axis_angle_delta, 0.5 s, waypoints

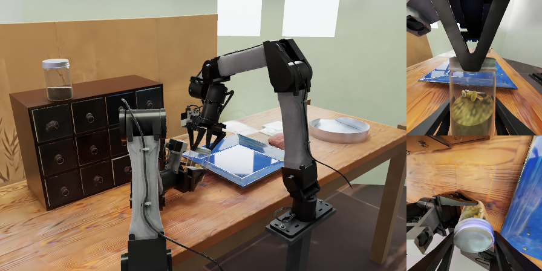R 318 -158 126, -4 41 -91, 1 -91 -41, 65. L 313 -127 66, 6 -100 -3, -100 -6 3, 63. Camera -430 494 559, 70 -62 -37, -66 -75 0

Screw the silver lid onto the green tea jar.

right position: 0.0 0.0 -0.2; rotation: -0.06 0.39 -0.92 23.5; gripper: 2.4
left position: 0.0 0.0 0.3; rotation: -0.55 -0.83 -0.07 0.9; gripper: 2.2
